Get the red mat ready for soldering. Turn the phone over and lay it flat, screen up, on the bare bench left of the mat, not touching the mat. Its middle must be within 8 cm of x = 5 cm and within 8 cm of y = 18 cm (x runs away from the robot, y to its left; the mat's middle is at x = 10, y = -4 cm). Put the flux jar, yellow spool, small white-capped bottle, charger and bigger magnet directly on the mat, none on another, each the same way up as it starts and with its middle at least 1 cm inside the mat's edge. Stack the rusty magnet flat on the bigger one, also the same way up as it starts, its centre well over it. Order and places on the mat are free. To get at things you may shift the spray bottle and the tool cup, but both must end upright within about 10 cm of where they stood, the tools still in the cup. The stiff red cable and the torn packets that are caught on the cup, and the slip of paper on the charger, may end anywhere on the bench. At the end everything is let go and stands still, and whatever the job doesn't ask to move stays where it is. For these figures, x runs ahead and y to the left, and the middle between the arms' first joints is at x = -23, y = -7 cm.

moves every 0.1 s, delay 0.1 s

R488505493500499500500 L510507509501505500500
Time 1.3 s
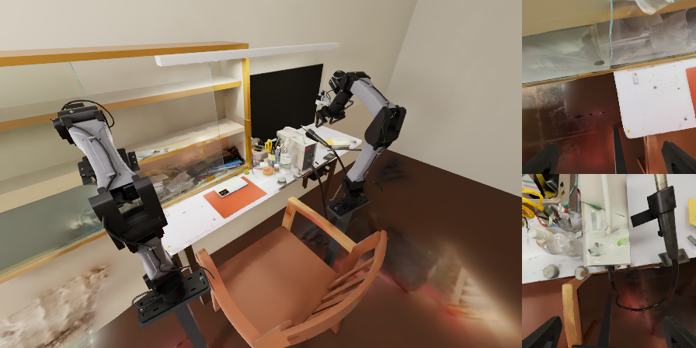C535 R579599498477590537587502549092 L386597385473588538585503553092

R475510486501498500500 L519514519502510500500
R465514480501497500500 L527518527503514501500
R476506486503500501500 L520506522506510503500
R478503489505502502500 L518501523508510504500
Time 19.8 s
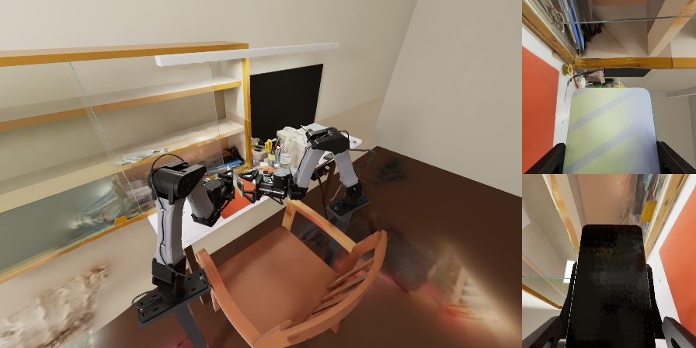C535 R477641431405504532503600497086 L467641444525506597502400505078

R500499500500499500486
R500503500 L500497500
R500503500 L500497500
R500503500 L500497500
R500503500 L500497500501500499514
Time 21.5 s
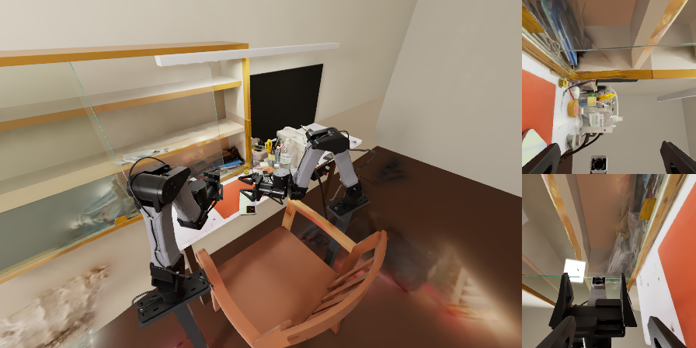C535 R476641430405504530504600499067 L453631437522502597503400501090

R484500493517492496500 L481521473476506518500
R481501492519491495500 L480537472469506520500
R482502492517492495500 L481539475471505518500
R481504491519491493500 L479527474473506518500
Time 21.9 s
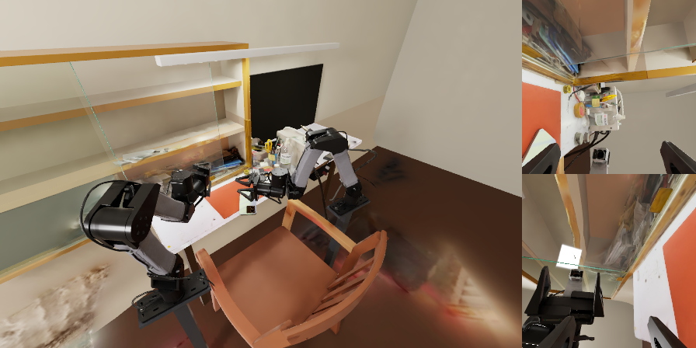C535 R473640428403503523506599512067 L444623431523512597517402508090

R480507490520490492500 L479524473472507519500
R482509492518491492500 L481522474474506516500
R482511492519491491500 L481517470475506516500
R481512491521490490500 L481520466473507516500
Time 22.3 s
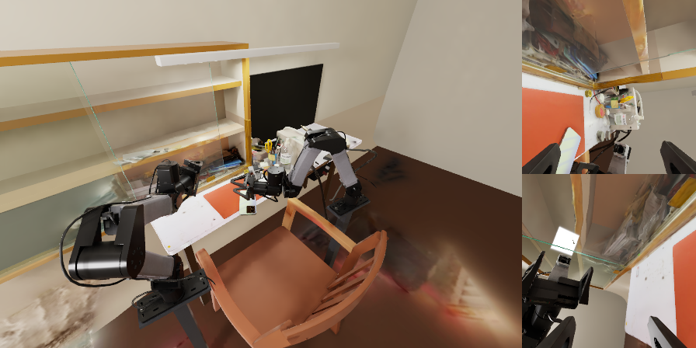C535 R469640426401504515508596528067 L436620426520528594532408520090

R483511491519491491500 L482521469475506514500
R482511491520490491500 L482515466476507514500
R481513491521490490500 L482514463475508515500
R483513492518491491500 L484513466477507513500
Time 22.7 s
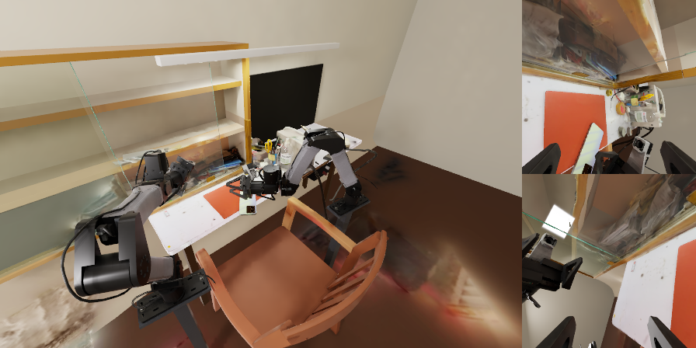C535 R465640423400507507510589544067 L427617421516544588546418533090

R482513492519491491500 L483509463478507513500
R482515491520490491500 L483510460476507513500
R484514493518491492500 L486511464478506511500
R484515493519491491500 L485510464477507511500
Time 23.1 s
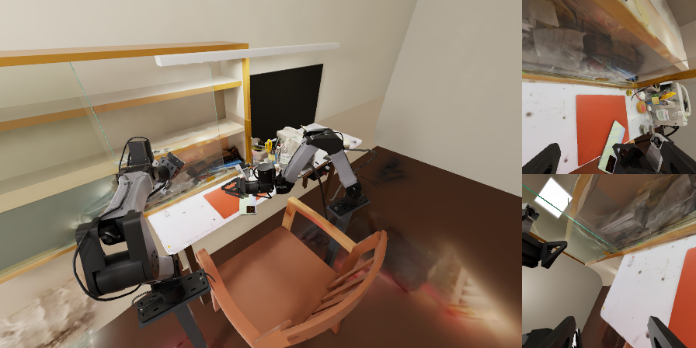C535 R460641421401512499509581558067 L418611415508556582559430542090

R483516493521490491500 L483513461474507512500
R484514493518491492500 L484514464476505509500
R483516493519491492500 L484511462477506510500
R482519492520490491500 L481511459475505512500
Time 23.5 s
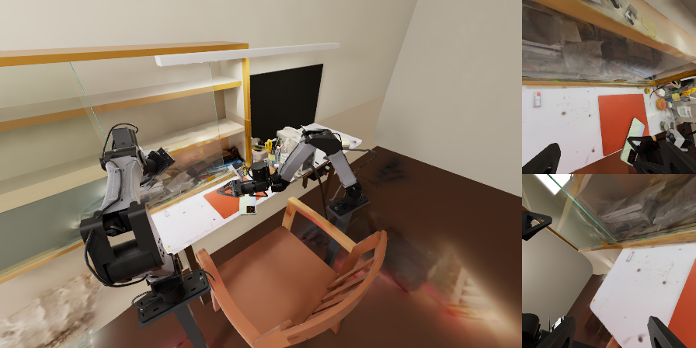C535 R456643419402518493508570571067 L410606409502566575569445547090

R483518493518491492500 L483511463477504510500
R482519493519491491500 L481508462476504511500
R481520492520490491500 L480508458475504512500
R483518494518491492500 L482509462477503510500
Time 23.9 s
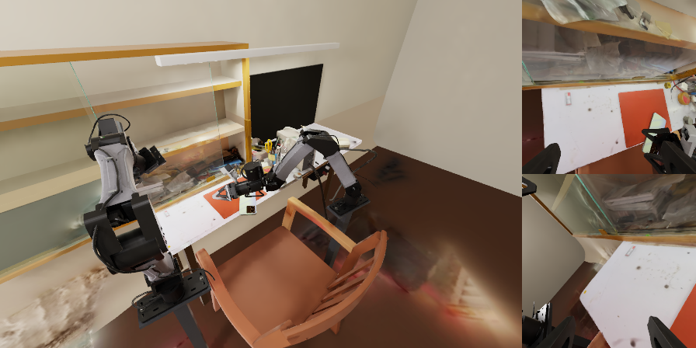C535 R451645416404525487504558582067 L403602403494574567577461550090

R484521493519491491500 L482508459476503510500
R483524492520490490500 L481506458475503511500
R484522493518491491500 L483507462477502509500
R485524491519490491500 L482505460476503509500
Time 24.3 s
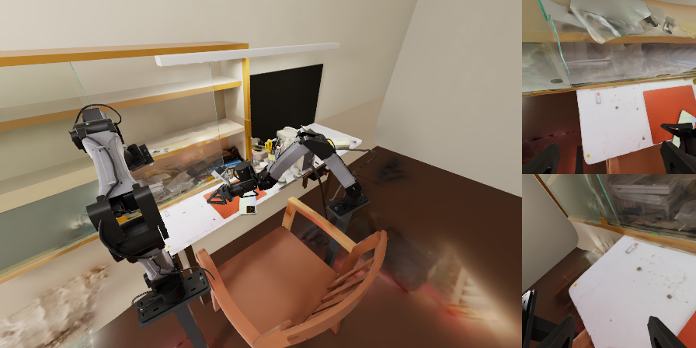C535 R445648415407532484499543590067 L394597397482579558582480553090

R485526490520489490500 L480505457474503510500
R486523492518491492500 L483505461477502508500
R485525491519490491500 L494512468481502503500
R484528489521488490500 L504517475484502498500
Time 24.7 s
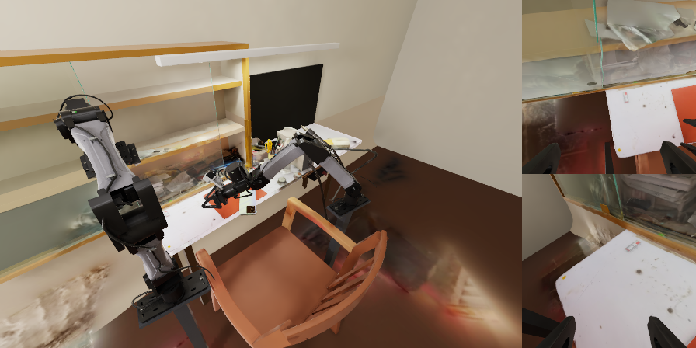C535 R440651414410540482494529596067 L385592391470582549584498554090

R482529486524486489500 L507518479487501495500
R485532484525485488500 L507516482488500495500
R495529486520488489500 L507516483489500495500
R500531489515491489500 L507515483490499495500
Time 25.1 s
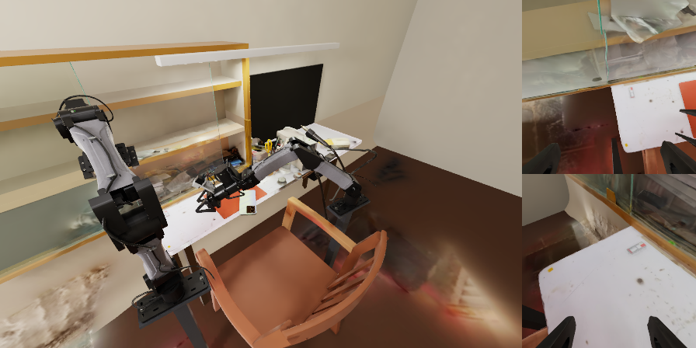C535 R432655411414548482485510598067 L385593389470584546585502553090

R502532492510494490500 L507514485491499495500
R498529494508496492500 L506511488493499495500
R500527495506497493500 L505509491495500496500
R501522495504498494500 L504506494497500497500
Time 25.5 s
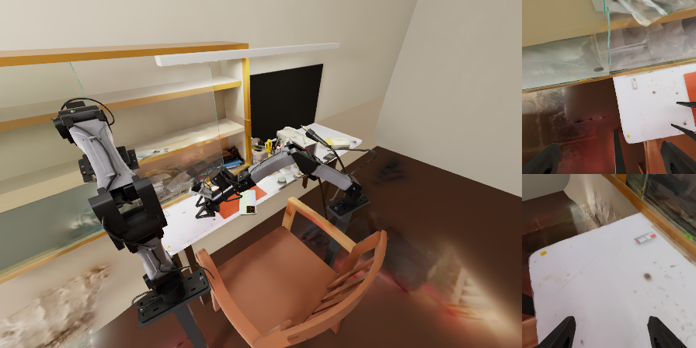C535 R431661410418555481479503598067 L386596386472587540585503553090

R502519495503498495500 L503502497
R501516495503499496500 L502501499
R500516495503499497500
R500515496503499497500
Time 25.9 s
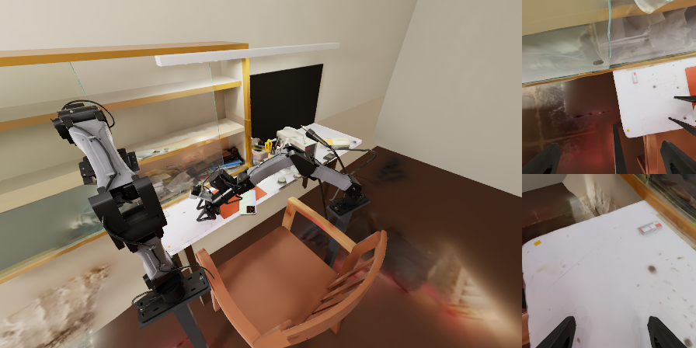C535 R432665410420558481479502598067 L387597385473589538585503553090

R500513496502499497500
R500509496502499498500
R499507496
R499506496
